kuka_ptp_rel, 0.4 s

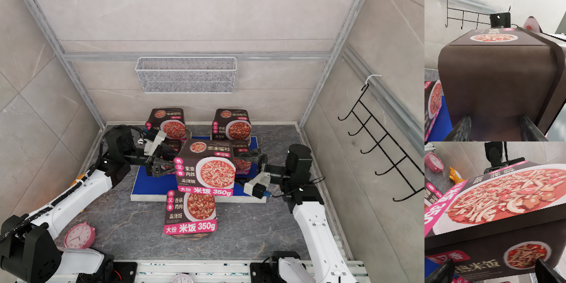R joints 0 58 49 -10 -77 -82, 238 -143 329, 22 97 -7, 46 -4 89, 82. L joints -20 79 61 6 77 0, 257 38 336, -11 -99 -5, -97 10 23, 49. Camera -110 -73 875, 64 1 -77, 1 -100 0

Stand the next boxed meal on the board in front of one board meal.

R: PTP_REL {A1 -4.42, A2 0.36, A3 -4.46, A4 12.94, A5 -0.43, A6 -5.86}
R: GRIP(83.1)
L: PTP_REL {A1 -2.23, A2 8.02, A3 8.88, A4 -6.86, A5 -0.67, A6 19.55}
L: GRIP(48.7)
